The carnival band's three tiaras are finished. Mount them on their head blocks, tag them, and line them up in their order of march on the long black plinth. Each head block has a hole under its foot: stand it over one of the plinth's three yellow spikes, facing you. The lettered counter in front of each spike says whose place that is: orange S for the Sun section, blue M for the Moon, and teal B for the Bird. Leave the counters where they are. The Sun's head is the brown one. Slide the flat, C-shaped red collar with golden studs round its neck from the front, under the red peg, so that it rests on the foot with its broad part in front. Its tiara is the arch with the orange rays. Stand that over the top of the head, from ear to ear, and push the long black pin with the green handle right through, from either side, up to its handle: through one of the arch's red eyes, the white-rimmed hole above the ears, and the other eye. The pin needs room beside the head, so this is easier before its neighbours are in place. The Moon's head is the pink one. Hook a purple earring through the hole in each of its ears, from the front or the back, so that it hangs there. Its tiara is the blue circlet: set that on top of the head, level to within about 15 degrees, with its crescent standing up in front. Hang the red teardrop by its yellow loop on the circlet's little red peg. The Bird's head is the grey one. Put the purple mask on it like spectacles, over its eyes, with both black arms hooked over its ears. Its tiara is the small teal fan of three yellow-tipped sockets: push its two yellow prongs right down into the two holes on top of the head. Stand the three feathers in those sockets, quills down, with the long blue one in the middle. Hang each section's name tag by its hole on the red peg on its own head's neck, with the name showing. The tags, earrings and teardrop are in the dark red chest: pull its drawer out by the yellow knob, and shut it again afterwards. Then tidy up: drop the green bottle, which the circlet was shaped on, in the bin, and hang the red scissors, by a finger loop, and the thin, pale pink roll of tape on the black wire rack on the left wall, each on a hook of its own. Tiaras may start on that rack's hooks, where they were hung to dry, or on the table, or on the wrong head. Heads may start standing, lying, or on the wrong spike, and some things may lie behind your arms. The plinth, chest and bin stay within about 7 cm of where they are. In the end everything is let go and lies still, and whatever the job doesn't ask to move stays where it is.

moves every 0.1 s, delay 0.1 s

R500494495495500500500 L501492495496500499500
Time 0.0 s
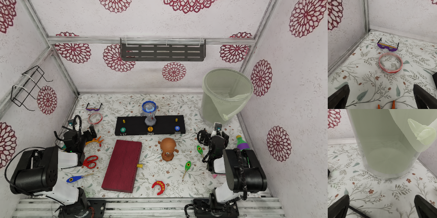C551 R573699373522530593597498478096 L388700376476534591595491528095

R501488490491500500500 L502484491492500498500
R501468489492500500500 L501463489493500499500
R500458489493500500500 L500448489496500499500
R500458485491500500500 L500448484494500499500
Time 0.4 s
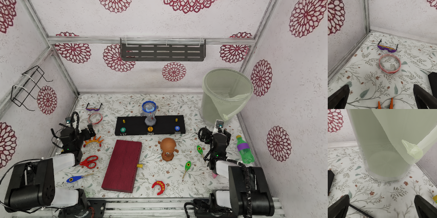C551 R573686371521529593598499478096 L389687374476534591595491528095

R501462481489500501500 L501455479490500498500
R503471477483501503500 L500469472482500496500
R505476474479502505500 L499480467475499494500
R508489472475503507500 L499494464471499492500
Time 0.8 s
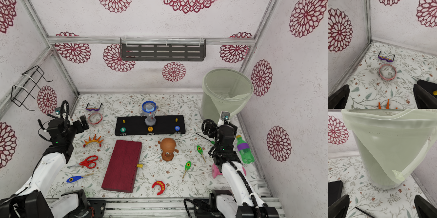C551 R574667368521534592598498478096 L388668369476539589595491530095

R510499470473504509500 L499504461469499492500
R511511468471504510500 L499513458468499492500
R511514467471504510500 L499515457469499492500
R511516467471503510500 L500515458469500492500
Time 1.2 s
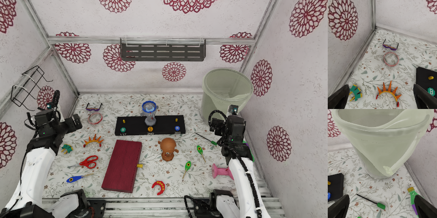C551 R578662362522554581596500474096 L386664360477561576594493534095

R510515467472503510500 L500515458469500492500
R510513467472503510500 L500514458469500492500
R508512467473502510500 L500511458470500493500
R504511473479501507500 L502510467478501495500
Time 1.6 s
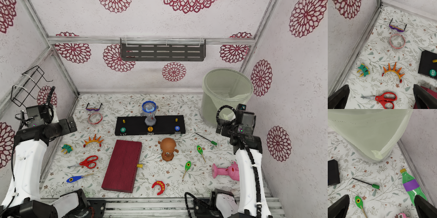C551 R584663355521574564595501467096 L384664350480580557592496538095

R502510473480501507500 L502508470479501495500
R502508474481501507500 L501506472480501495500
R505504478483501506500 L499501477483500496500
R504503480484501506500 L500501483487500497500
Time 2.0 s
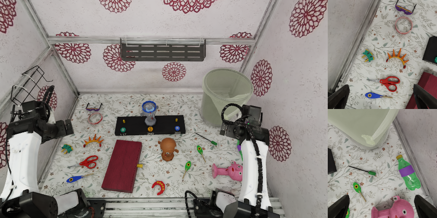C551 R587664350518584551593501464096 L383664345483589543592498540095

R502503481485501506500 L501502486489501498500
R502502482486501505500 L500501490491501498500
R501502483488501505500 L499500492493501498500
R501502486490501504500 L499501493495500499500
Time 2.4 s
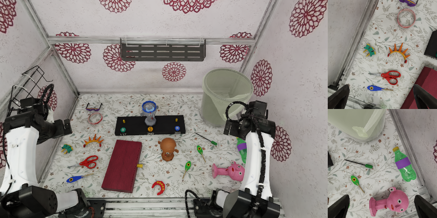C551 R589663347516590541593501463096 L383664343485592537592499540095

R502501490491501503500 L500501493496501499500
R502500493493501503500 L501502494496501499500
R501500493494500502500 L501501494497501499500
R500501492495500502500 L501501495497501500500
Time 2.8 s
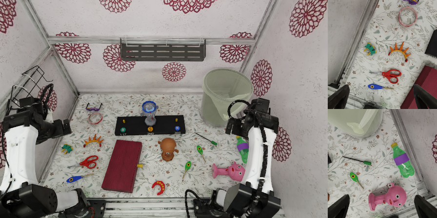C551 R590663347515592537592501461096 L383664343485592536592499540095

R498502492496500501500 L501501495497501500500
R498502493497500501500 L501501496
R499502494497500501500 L501501497
R499502494497500501500
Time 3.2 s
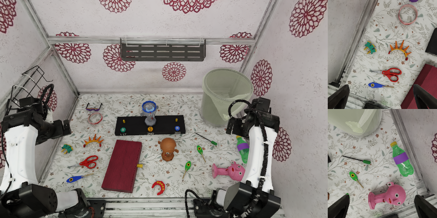C551 R590663346514592535592500461096 L383664342486593534592500539095

R499502495
R499501497
hold
hold
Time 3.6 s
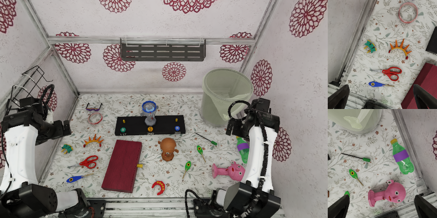C551 R589663345514593533592500461096 L384664341486593534592500539095

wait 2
R487500508503498500500
R474500515506497500500
R470500518507497500500
R466500519508497500500
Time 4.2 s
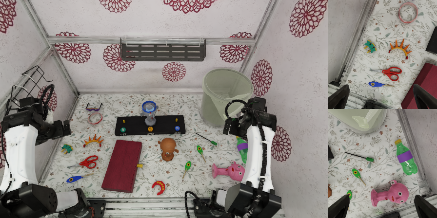C551 R583664348511593536594502467096 L384664341486593534592500539095

R467499518508498499500
R462499519509498499500
R475499514507500499500
R476498514508501499500
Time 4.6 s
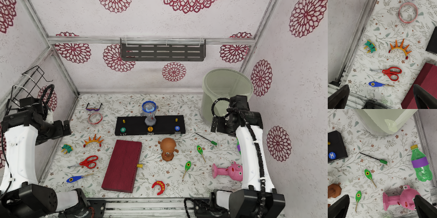C551 R570664353507591541597503475096 L384664341486593534592500539095

R473497516508500499500
R463498518508498499500
R473499515507499500500
R475500516506501500500
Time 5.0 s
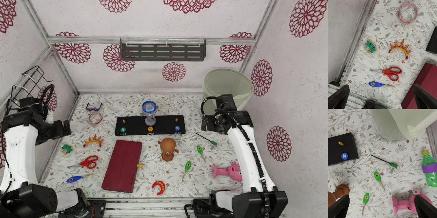C551 R559663356505589546598504480096 L383664341486593534592500539095

R472500518506500499500
R462500520507498499500
R471498518507499500500
R473493519509500500500
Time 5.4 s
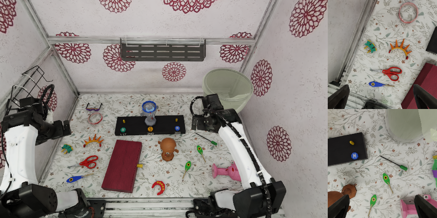C551 R549665359503588547599504486096 L383664341486593534592500539095

R470491520509500500500
R461490523510497500500
R470492519508499501500
R472492519509499501500
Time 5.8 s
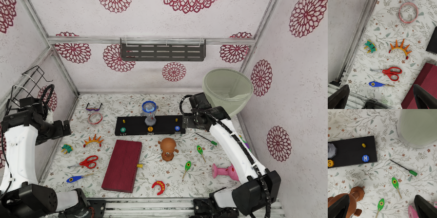C551 R538665363501587550600504491096 L383664341486593534592500539095

R469491519509499501500
R459491522510497501500
R468492518508498501500
R470492519508499501500
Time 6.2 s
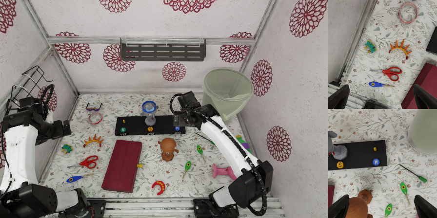C551 R528665367498585553600504497096 L383664341486593534592500539095

R468491519509499501500
R459490522510497501500
R467493517509498501500
R469493518509498501500
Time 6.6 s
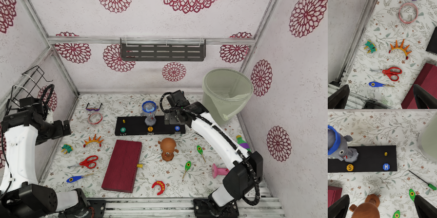C551 R517664371496583556600503503096 L383664341486593534592500539095

R467492520509498501500
R458491523510496502500
R467492519509497502500
R469494519509497502500
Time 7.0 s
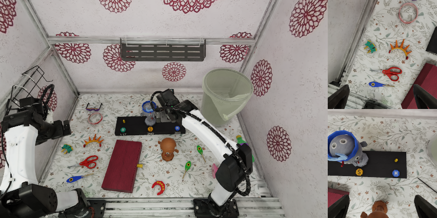C551 R507665375493581558600503508096 L383664341486593534592500539095

R467493521509497501500
R457494526510495501500
R465495520509496501500
R470498519509496501500
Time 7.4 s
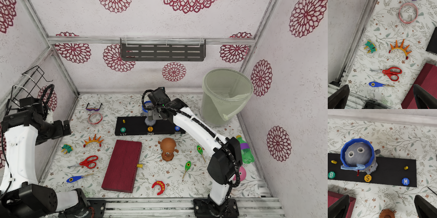C551 R496666381489579561599503513096 L383664341486593534592500539095

R475497519509497501500
R473496522509497502500
R473497520508497502500
R477497517508497502500
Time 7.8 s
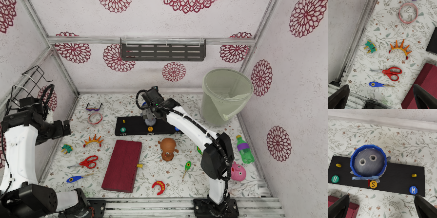C551 R490668385487577563599502517096 L383664341486593534592500539095

R483494512507498502500
R485494510507499502500
R486494510506499502500
R486496510506499502500
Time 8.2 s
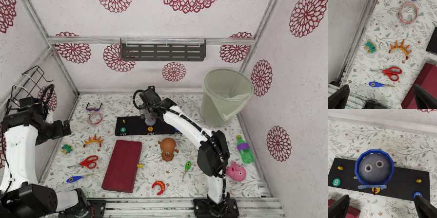C551 R487669387486576564598502519096 L383664341486593534592500539095

R487498511505499501500
R487499510505500501500
R487498510505500501500
R488497508505500502500
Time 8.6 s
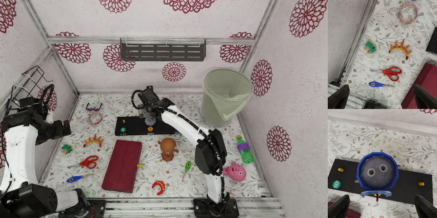C551 R485671389486576564598501520096 L383664341486593534592500539095

R490495507505500502500
R492493506505500502500
R492492505505500502500
R492492505505500502500
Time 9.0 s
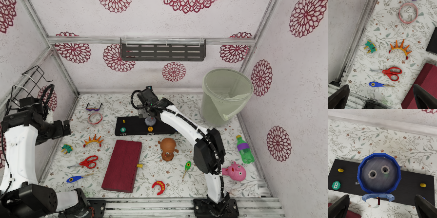C551 R485671390486576564598501520096 L383664341486593534592500539095

R493493505505500502500
R494494504504500501500
R496496503503500501500
R498498502
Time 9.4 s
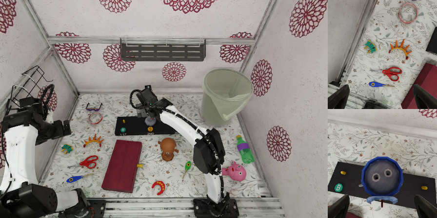C551 R483670391484573567598502521096 L383664341486593534592500539095

hold
hold
hold
R501501499
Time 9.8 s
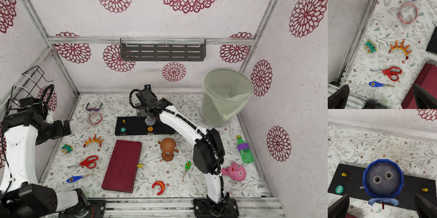C551 R483669391484572568598502521096 L383664341486593534592500539095

R501502499
hold
R501502499
R501502499
hold
R501507506500501500500
R500511512
R500514516501501500500
R500512513
R502508512
R502505511
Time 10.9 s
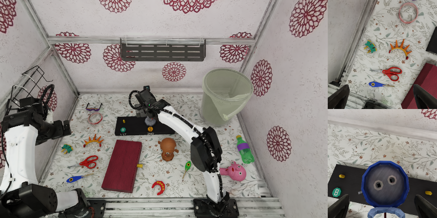C551 R481673394484572568598502521096 L383664341486593534592500539095

R502507511
R502509509
R503510509
R503508509
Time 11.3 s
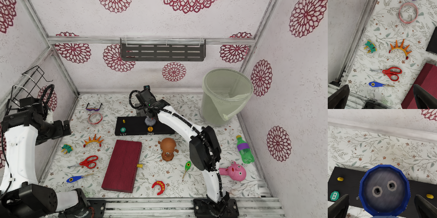C551 R481675396484571568598502521096 L383664341486593534592500539095

R503509509499501500500
R502509508
R502507506
R502502505
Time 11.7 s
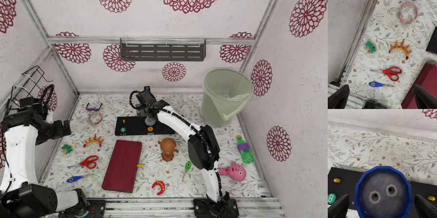C551 R481678397486572568598501520096 L383664341486593534592500539095

R502497504
R502496504
R502496504500501502473
R502496504500501502473
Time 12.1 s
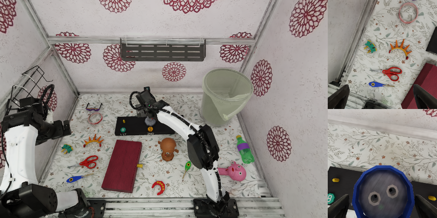C551 R482678397486572568598501520084 L383664341486593534592500539095

R501496504500500502485
R501497503500500501491
R500499502500500501491
R500500501500500500491
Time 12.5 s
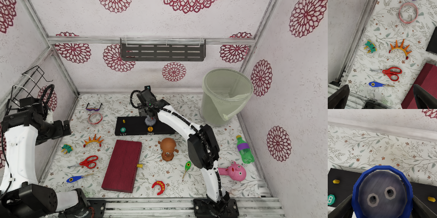C551 R482677398485572568598502520079 L383664341486593534592500539095

hold
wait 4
R502491497498500499490
R504480494497500497490
R505466496498499499490
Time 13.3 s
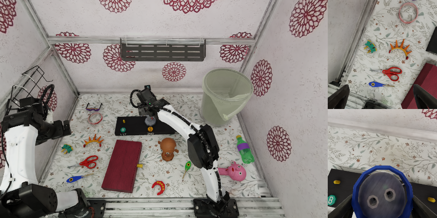C551 R482675399485572568598502520079 L383664341486593534592500539095

R507458496499499500490
R521467495500498500490
R533480495501497500490
R536492492500496499490
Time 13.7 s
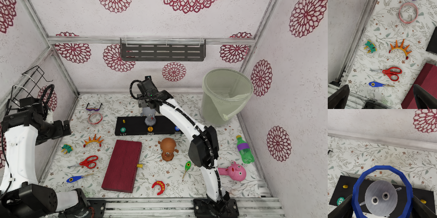C551 R486665400484571569598503520079 L383664341486593534592500539095

R536491490503496501490
R531488490506496504490
R528493489507495504490
R527498489506496504490
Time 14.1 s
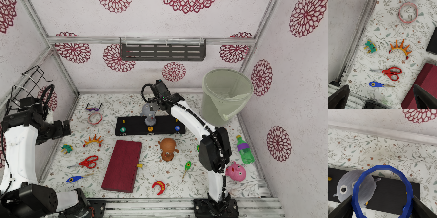C551 R500669398485573567598501520079 L383664341486593534592500539095

R526503488506496504490
R525505485506496503490
R524506483506496503490
R523505483507496503490
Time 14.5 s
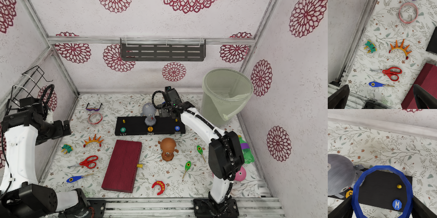C551 R511678393485574566598501521079 L383664341486593534592500539095

R522506482507496503490
R521508481507496503490
R520509480507496503490
R519509480507496503490
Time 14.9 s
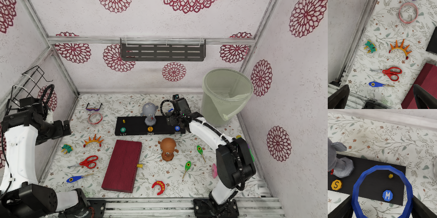C551 R520686386485574566598501522079 L383664341486593534592500539095

R518510480507496503490
R517512480507496503490
R515513480507496503490
R514515479506496503490
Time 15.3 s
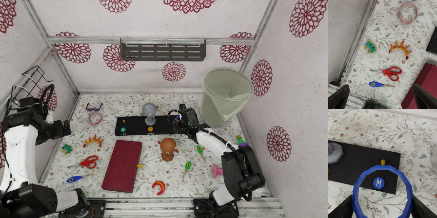C551 R529695379484573566597501523079 L383664341486593534592500539095

R513516480507496503490
R512516480507496502490
R511518480507497502490
R509518482507497502490
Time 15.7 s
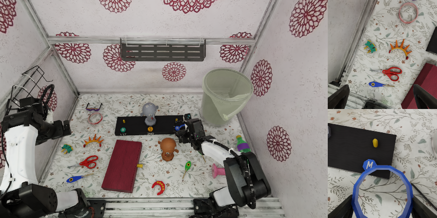C551 R535705371484573566597500523079 L383664341486593534592500539095

R508516484507497503490
R503505492507497503490
R499503497506497503490
R495503501506498502490
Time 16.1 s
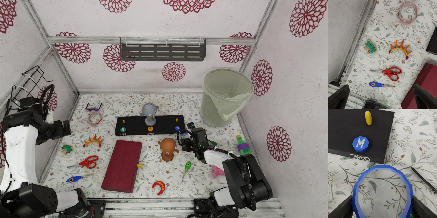C551 R538712366483572567597500524079 L383664341486593534592500539095

R496510499504498502490
R498516496
R498510496
R497505497
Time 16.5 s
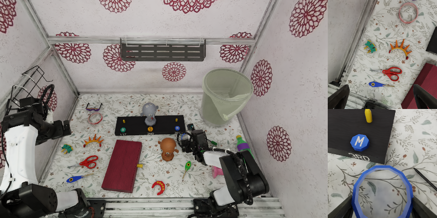C551 R539716366483572568597500524079 L383664341486593534592500539095

R497503497502498501490
R497507495
R497510493499498500490
R497510492
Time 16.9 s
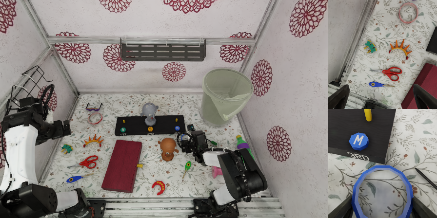C551 R538717366483571568597500524079 L383664341486593534592500539095

R497509492499498500490
R497506493
R498504494
R497502494
